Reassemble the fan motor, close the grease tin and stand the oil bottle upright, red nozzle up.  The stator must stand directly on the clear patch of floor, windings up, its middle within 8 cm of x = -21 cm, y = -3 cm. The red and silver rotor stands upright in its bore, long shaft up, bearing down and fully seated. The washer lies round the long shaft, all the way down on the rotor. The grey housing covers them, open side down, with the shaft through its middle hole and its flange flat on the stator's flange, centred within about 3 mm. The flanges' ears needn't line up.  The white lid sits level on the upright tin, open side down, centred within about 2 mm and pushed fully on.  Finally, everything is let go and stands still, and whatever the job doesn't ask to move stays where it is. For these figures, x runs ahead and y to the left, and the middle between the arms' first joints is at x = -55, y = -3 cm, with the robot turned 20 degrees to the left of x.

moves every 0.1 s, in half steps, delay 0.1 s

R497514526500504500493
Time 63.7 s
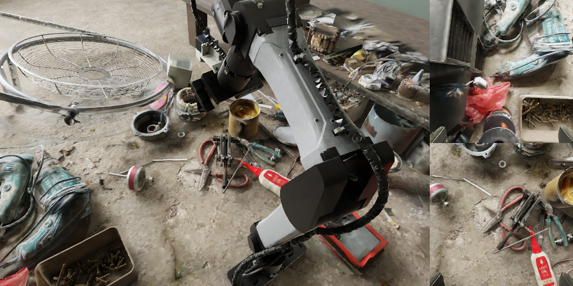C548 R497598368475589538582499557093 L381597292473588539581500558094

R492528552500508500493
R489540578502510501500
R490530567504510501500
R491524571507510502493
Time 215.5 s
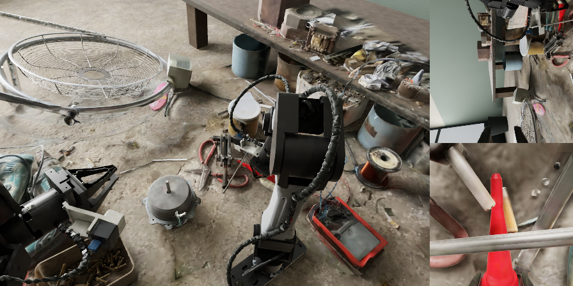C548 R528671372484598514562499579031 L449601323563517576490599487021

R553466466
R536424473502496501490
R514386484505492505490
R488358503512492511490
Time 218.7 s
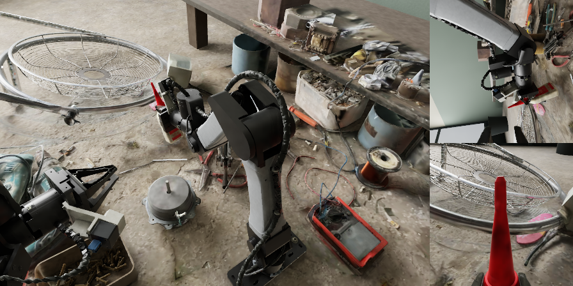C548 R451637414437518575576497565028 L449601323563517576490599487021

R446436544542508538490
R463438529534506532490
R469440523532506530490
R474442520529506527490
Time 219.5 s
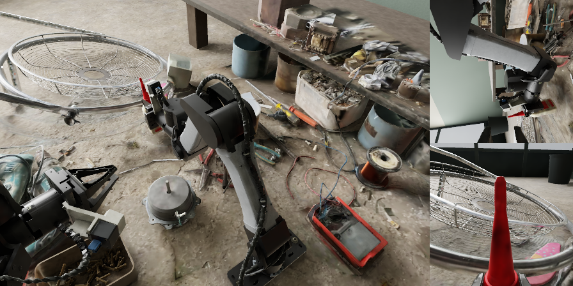C548 R440638422439498579579497561028 L449601323563517576490599487021

R482458509521502521490
R482460509520502519490
R483460505518502518490
R488458503518502518490
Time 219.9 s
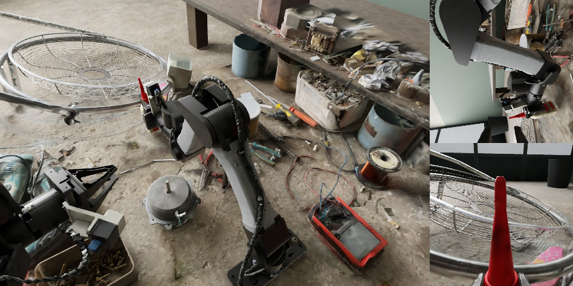C548 R438639423439494579579497561028 L449601323563517576490599487021

R492454502517502516490
R494454502515502516490
R494456502515502515490
R494456502515502515490
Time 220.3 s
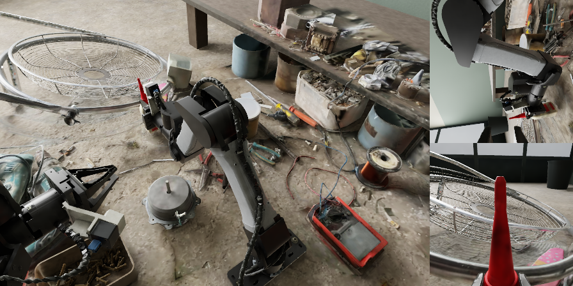C548 R438639423440493579580497560028 L449601323563517576490599487021

R492456502515500515490
R492456502515500515490
R492456500515500515490
R492458500515500515490
R492458500515500515490
R494458500515500515490
R494458500515500515490
R494458500515500515490
R492458500515500515490
R492458500515500515490
R494462500512500513490
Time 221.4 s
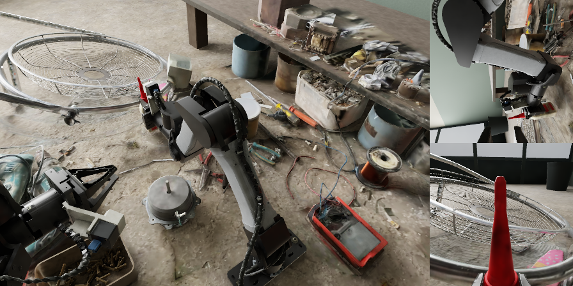C548 R437638423440491579580497560028 L449601323563517576490599487021

R496468499512500511490
R496470501512500511490
R496470501512500511490
R496470501510500512490
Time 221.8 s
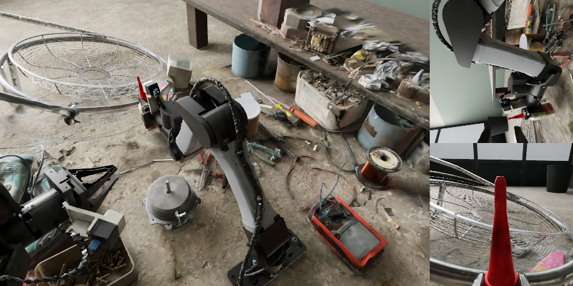C548 R437638423440490579580497560028 L449601323563517576490599487021

R496470501510500512490
R496470501510500512490
R496470501511500509490
R496470499511500509490
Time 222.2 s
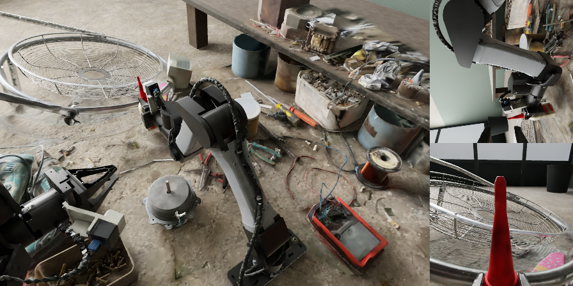C548 R437638424440490579580498560028 L449601323563517576490599487021

R498470499511500509490
R496476499512500511490
R496482501512500511490
R496488501514502513490
R498490501514500513490
R498486499514500513490
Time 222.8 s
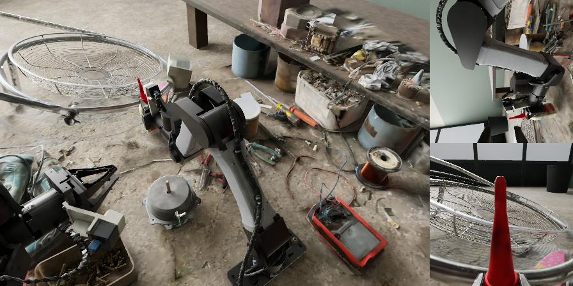C548 R437640424440489579580498560028 L449601323563517576490599487021

R498482499515500515490
R498478499516500514490
R498480499516500514490
R498484499515500515490
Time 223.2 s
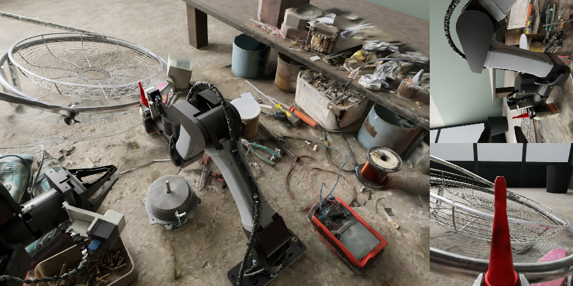C548 R437643424440488579580498560028 L449601323563517576490599487021

R498484499514500513490
R498490499512500511490
R500500500500500500490
R500500500500500500490
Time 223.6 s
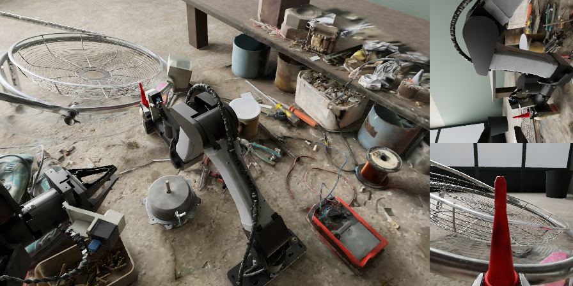C548 R437643424440483579580498560027 L449601323563517576490599487021

hold
hold
R500500500500500500533
R500500500500500500533
R500500500500500500528
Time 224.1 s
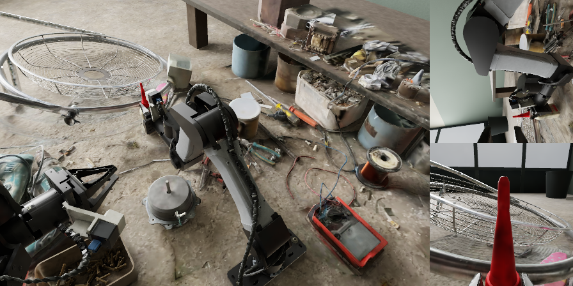C548 R437643424440484579580498560045 L449601323563517576490599487021

hold
hold
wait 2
R518476476493500496500
R535458455487500489500
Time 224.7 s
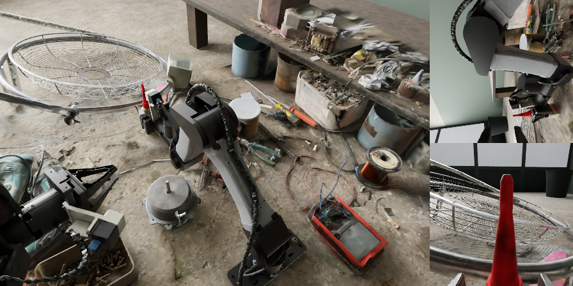C548 R437644424440485579580498560059 L449601323563517576490599487021

R544430444476500482500
R538398450473500479500
R530406460466500474500
R529442463455500467500
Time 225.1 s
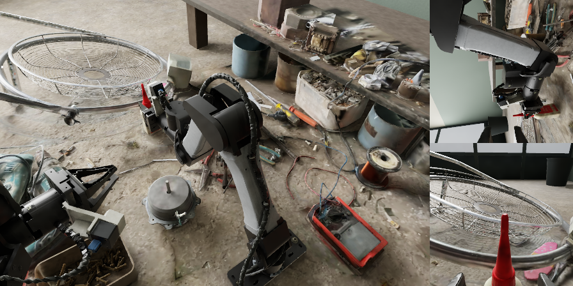C548 R443631415440497580580498560059 L449601323563517576490599487021

R529486463445500460500
R529504465439500455500
R529494463442500456500
R534482459442502458500
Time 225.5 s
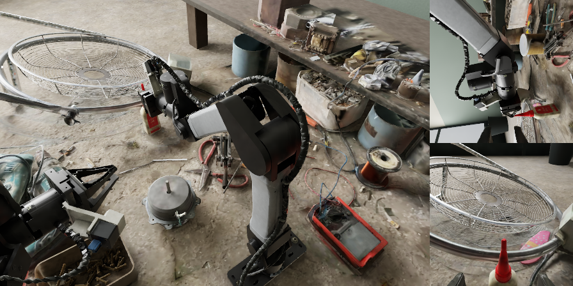C548 R447619411441521578579498561059 L449601323563517576490599487021

R529496465456502469500
R523516471469502478500
R519534478479500485500
R513526486485500492500
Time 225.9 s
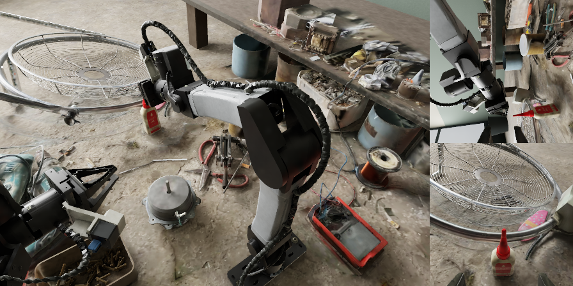C548 R450615407445542572579498561059 L449601323563517576490599487021

R506506492493500498500
R505496496
R504492499
R502490501
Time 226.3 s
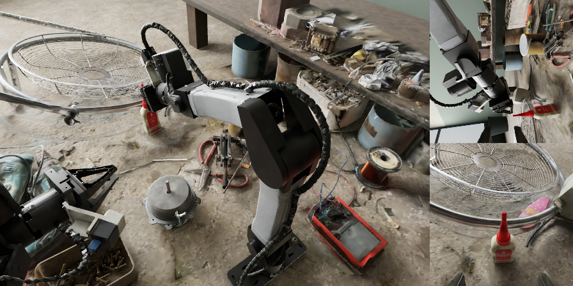C548 R451619406447547570579498561059 L449601323563517576490599487021

R502488501
R502488501
R502488501
R502488501
R502488501
R500488500
R500488500
R500488500
R500488500
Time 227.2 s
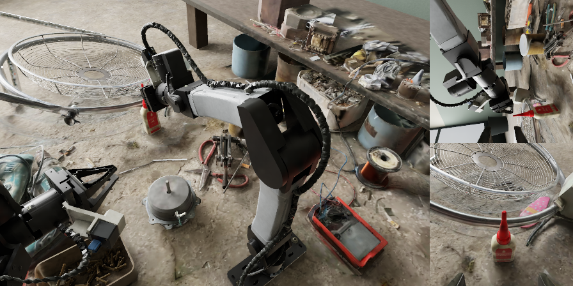C548 R451619406447547570579499561059 L449601323563517576490599487021

R500488500
R499488498
R500488500
R500488500
R500488500
R500488500
R499488498
R500488500
R500488500
R498490501
R498490499
R498490501
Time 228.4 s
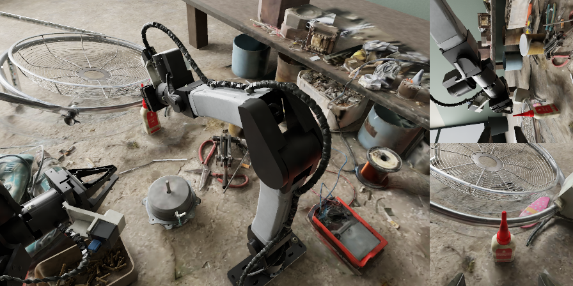C548 R451619406447547570579499561059 L449601323563517576490599487021

R500490500
R500490500
R498490501
R500490500
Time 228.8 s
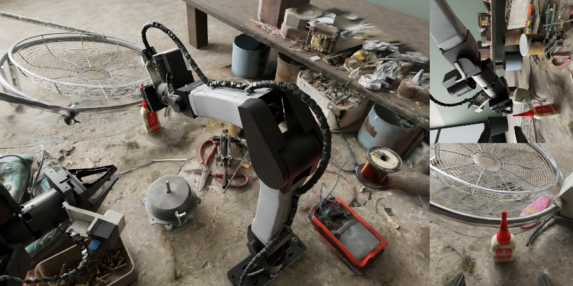C548 R451619406447547570579499561059 L449601323563517576490599487021

R500490500
R500490500
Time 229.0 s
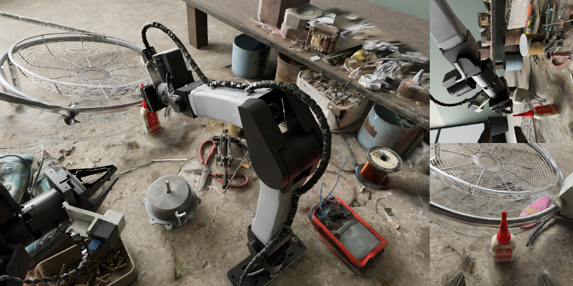C548 R451619406447547570579499561059 L449601323563517576490599487021

done
